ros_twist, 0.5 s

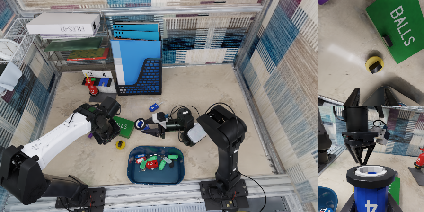R 253 24 137, 0 100 0, 99 0 12, 40. L 221 170 113, 13 -6 -99, 56 -82 13, 35. Camera -148 -19 889, 56 -3 -83, -6 -100 0

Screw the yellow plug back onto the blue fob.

right_twist: {linear: {x: 0.000, y: 0.000, z: 0.000}, angular: {x: 0.00, y: 0.00, z: 0.00}}
right_gripper: {position: 0.000}
left_twist: {linear: {x: 0.026, y: -0.039, z: -0.054}, angular: {x: 0.14, y: 0.13, z: -1.20}}
left_gripper: {position: 0.036}
